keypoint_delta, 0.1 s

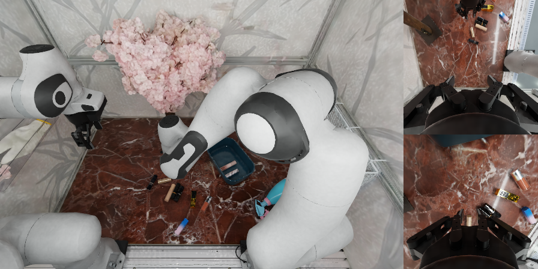R -116 796 453, -1 100 -1, 28 0 -96, 33. L -389 544 449, -2 100 1, 2 1 -100, 85. Camera 872, -1 76 65, 100 1 0

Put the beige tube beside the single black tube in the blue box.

R476505495504500501502499500
